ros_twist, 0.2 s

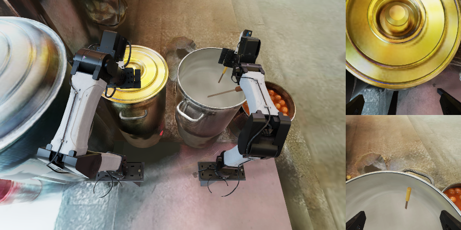R 457 -283 458, 84 -14 -53, -21 -97 -8, 94. L 273 178 505, 46 0 -89, 2 -100 1, 95. Camera -145 11 1050, 46 -2 -89, -1 -100 2

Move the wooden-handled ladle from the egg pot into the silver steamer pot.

right_twist: {linear: {x: -0.002, y: 0.000, z: -0.003}, angular: {x: 0.00, y: 0.02, z: 0.00}}
right_gripper: {position: 0.094}
left_twist: {linear: {x: 0.000, y: 0.000, z: 0.000}, angular: {x: 0.00, y: 0.00, z: 0.00}}
left_gripper: {position: 0.095}
